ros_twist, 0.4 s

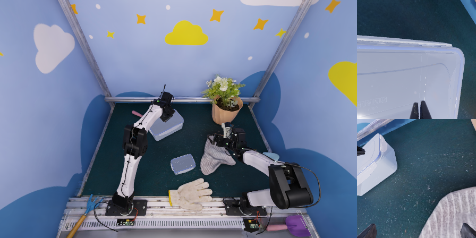R 364 -183 107, 69 50 -52, 21 -83 -52, 87. L 535 101 102, 44 -17 -88, 53 -74 41, 0. Camera -124 52 876, 64 -1 -77, 0 -100 1

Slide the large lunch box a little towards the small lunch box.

right_twist: {linear: {x: 0.015, y: 0.104, z: 0.017}, angular: {x: 0.48, y: 0.26, z: 0.23}}
right_gripper: {position: 0.080}
left_twist: {linear: {x: -0.099, y: 0.003, z: -0.013}, angular: {x: 0.12, y: 0.34, z: -0.05}}
left_gripper: {position: 0.000}
